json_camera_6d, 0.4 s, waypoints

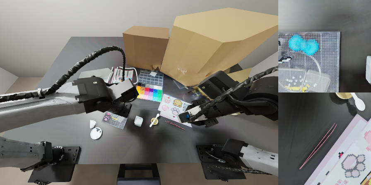R 225 114 399, -30 48 83, -26 -87 41, 40. L -87 87 452, 7 32 95, 95 28 -16, 64. Camera 541, 1 -50 -87
{"right": {"position": [0.225, 0.114, 0.399], "rotation": [-0.920, 0.088, -0.382, -0.256, -0.873, 0.415], "gripper": 0.040}, "left": {"position": [-0.087, 0.087, 0.452], "rotation": [0.312, -0.908, 0.281, 0.947, 0.275, -0.163], "gripper": 0.064}}

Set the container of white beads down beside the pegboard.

{"right": {"position": [0.225, 0.113, 0.399], "rotation": [-0.920, 0.089, -0.383, -0.256, -0.873, 0.414], "gripper": 0.040}, "left": {"position": [-0.115, 0.046, 0.449], "rotation": [0.349, -0.926, 0.143, 0.928, 0.321, -0.191], "gripper": 0.064}}
